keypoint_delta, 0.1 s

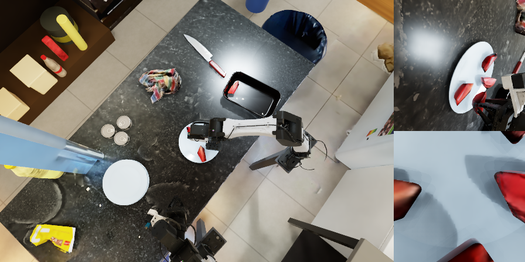R 77 1095 203, 2 100 -1, 14 1 99, 28. L -77 980 -47, -6 65 76, -7 -76 64, 19. Camera 1143, 0 97 23, 100 0 0

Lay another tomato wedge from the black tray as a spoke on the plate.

R498510498498500506496499497 L500500500500497503501504497
